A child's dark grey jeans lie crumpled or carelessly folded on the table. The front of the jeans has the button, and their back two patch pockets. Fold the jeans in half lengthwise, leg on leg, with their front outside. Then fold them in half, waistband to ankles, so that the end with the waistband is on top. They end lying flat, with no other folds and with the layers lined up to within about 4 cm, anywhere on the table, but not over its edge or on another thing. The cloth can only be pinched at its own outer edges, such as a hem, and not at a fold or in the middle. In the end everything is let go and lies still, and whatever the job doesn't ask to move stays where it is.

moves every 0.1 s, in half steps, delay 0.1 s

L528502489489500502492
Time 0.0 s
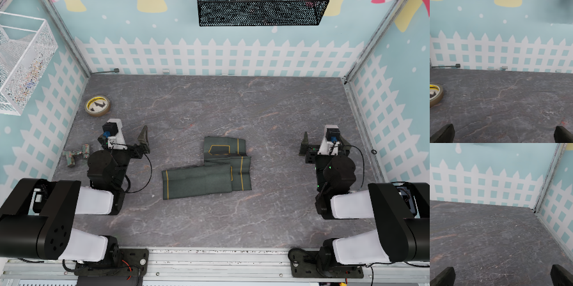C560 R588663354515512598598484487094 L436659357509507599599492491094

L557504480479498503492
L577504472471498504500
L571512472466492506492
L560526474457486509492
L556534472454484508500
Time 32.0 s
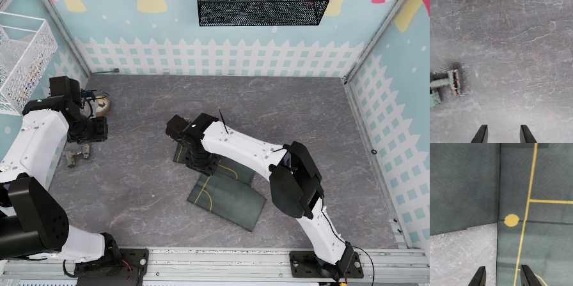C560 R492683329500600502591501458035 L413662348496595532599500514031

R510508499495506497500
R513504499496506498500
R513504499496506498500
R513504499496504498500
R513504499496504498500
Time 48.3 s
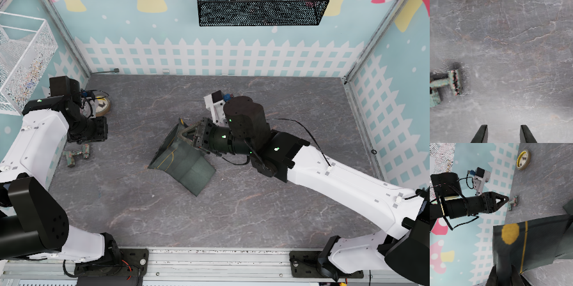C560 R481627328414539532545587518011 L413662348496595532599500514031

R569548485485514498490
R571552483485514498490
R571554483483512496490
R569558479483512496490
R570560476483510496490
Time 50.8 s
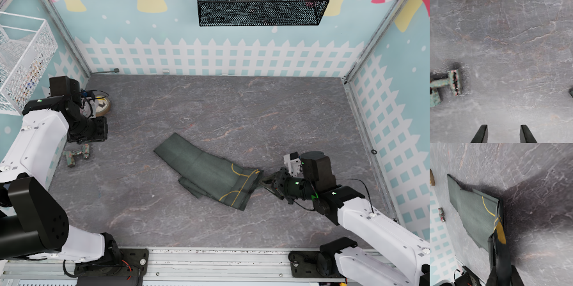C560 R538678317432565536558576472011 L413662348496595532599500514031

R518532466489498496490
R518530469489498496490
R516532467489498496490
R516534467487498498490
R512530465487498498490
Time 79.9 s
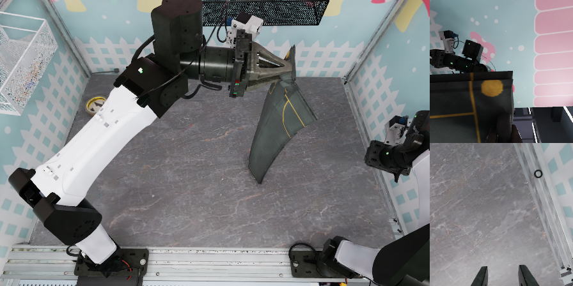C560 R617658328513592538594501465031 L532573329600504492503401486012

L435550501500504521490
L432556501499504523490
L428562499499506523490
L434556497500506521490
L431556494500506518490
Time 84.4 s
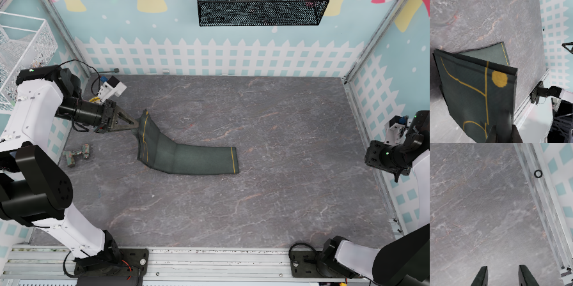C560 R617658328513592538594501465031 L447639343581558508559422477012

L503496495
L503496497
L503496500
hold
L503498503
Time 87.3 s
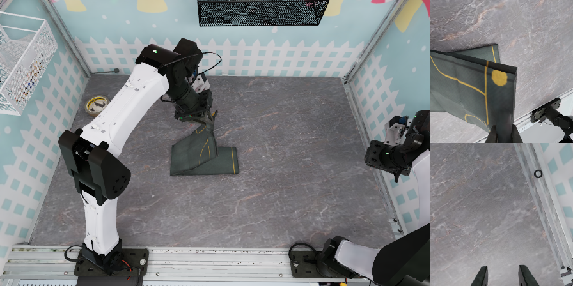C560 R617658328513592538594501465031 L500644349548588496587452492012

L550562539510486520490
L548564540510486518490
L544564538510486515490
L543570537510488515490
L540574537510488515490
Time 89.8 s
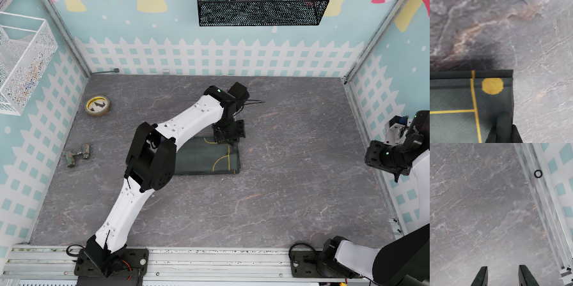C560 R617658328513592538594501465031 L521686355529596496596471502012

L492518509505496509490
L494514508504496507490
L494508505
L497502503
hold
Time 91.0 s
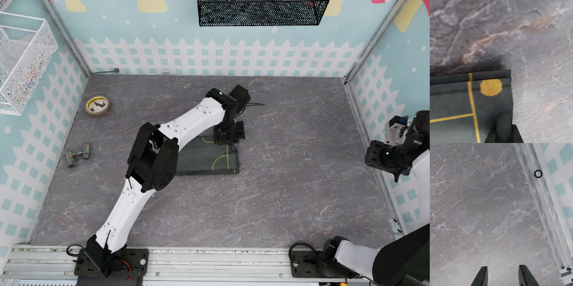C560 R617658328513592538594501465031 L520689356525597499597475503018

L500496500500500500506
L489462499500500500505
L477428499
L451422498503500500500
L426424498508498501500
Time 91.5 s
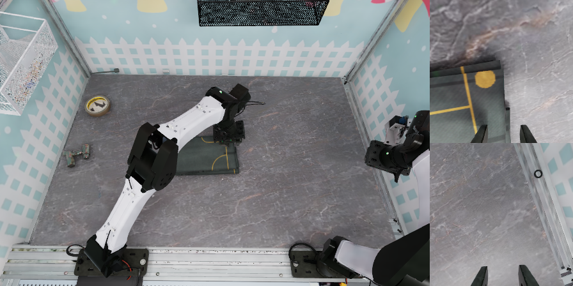C560 R617658328513592538594501465031 L519687355524597498597476503031

L409432497511496504500
L403438505515496502500
L410446512520496501500
L409456511521498503500
L434462513518498503500
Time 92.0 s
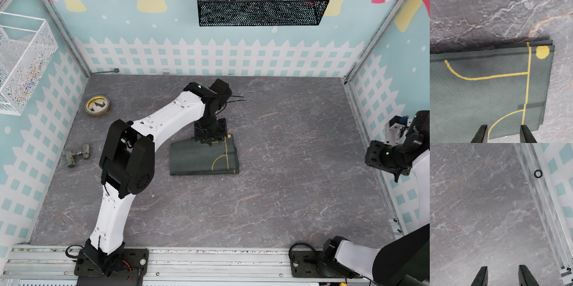C560 R617658328513592538594501465031 L500679352519598500598481507031

L434460515520500501500
L430462514520500501500
L410462507518498503500
L427460511518498503500
L428460512518498503500
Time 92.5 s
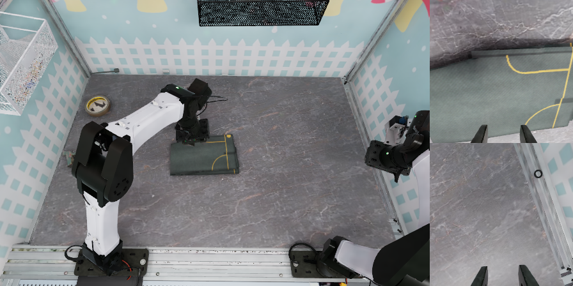C560 R617658328513592538594501465031 L487677351516599504598484508031

L426462509520500504500
L412466503518500505500
L427466508517500504500
L427464511518500505500
L424466508518500505500
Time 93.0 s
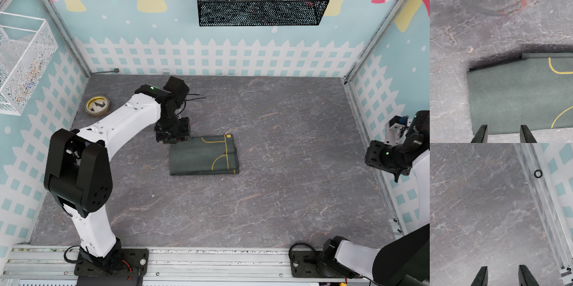C560 R617658328513592538594501465031 L473674351513599510599486510031

L409470500517500507500
L425468502515500505500
L426466506517500507500
L423470503517502507500
L411472498515502508500
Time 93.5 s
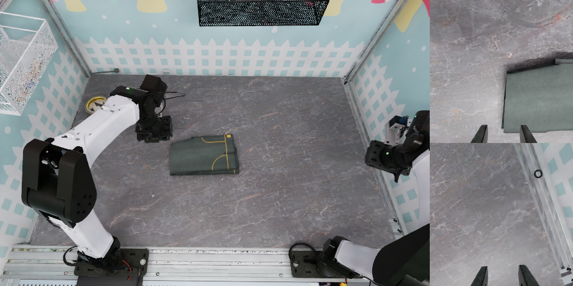C560 R617658328513592538594501465031 L459671351509598515599489511031

L423472501515500508500
L426468504517502507500
L423470501517502507500
L412470497516502510500
L428474499515502508500
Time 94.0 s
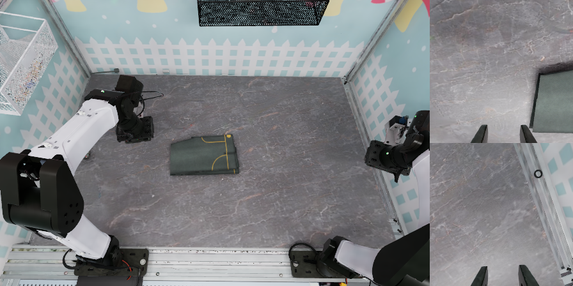C560 R617658328513592538594501465031 L444669350506598520599492513031

L429472501515502508500
L425474499515504508500
L415472497516502510500
L428472499515502508500
L443472502515504508500
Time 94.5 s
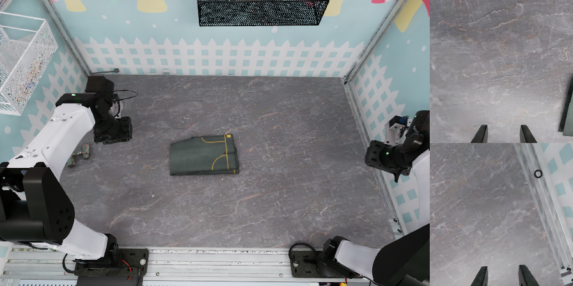C560 R617658328513592538594501465031 L426666349501597524599495516031

L450476504514506507500
L453478501514504507500
L455478500514502507500
L466476501512504505500
L471478504512504505500
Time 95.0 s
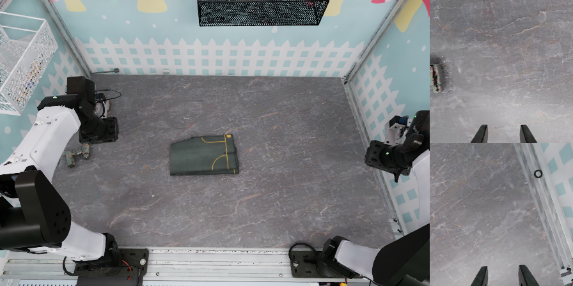C560 R617658328513592538594501465031 L419665348498596527599498515031

L474478504511502504500
L474478504511502504500
L476478503512502505500
L474476504512502505500
L480476504513502502500
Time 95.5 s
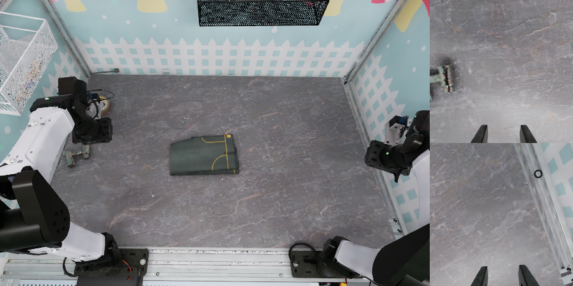C560 R617658328513592538594501465031 L415665348497596527599499514031

L486478505511500504500
L491480505511502501500
L495480507511502501500
L497480505511502501500
L497480505511500501500
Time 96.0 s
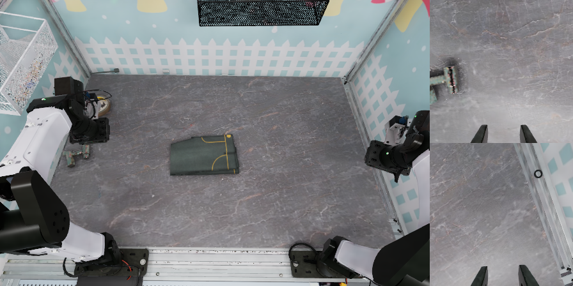C560 R617658328513592538594501465031 L413664348496596528599500514031

L497482503508500501500
L497490503
hold
hold
hold
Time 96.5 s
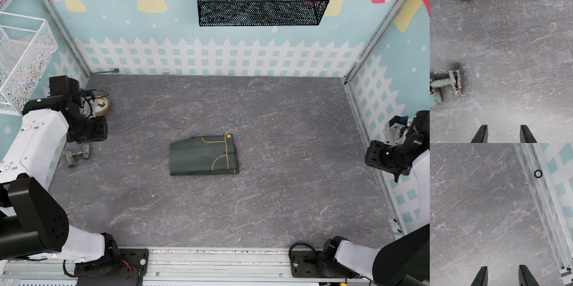C560 R617658328513592538594501465031 L412661349495595532599500514031

hold
hold
hold
hold
hold
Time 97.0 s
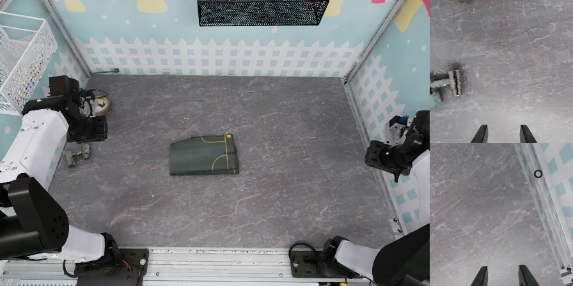C560 R617658328513592538594501465031 L413661349496594532599500514031

hold
hold
hold
hold
hold
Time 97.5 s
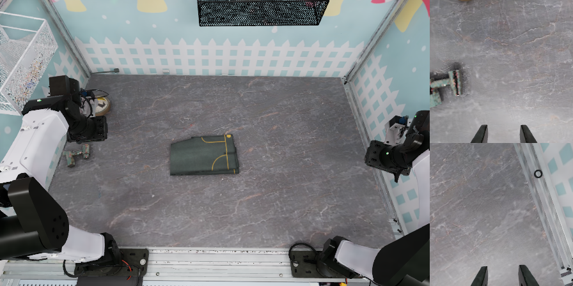C560 R617658328513592538594501465031 L413661349496594532599500514031

hold
hold
hold
hold
hold
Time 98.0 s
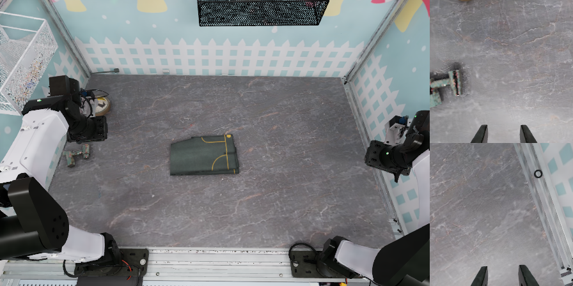C560 R617658328513592538594501465031 L413661349496594532599500514031

done
